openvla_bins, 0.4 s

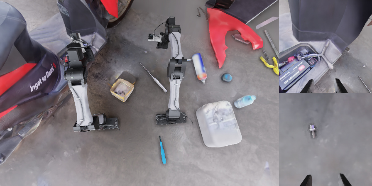R 131 -342 1348, -40 11 91, 11 -98 17, 40. L -278 -226 969, -8 -64 77, 98 -20 -7, 32. Camera 1298, 0 -27 -96

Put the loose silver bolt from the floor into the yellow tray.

120 129 133 129 125 119 113 128 128 128 128 128 128 89
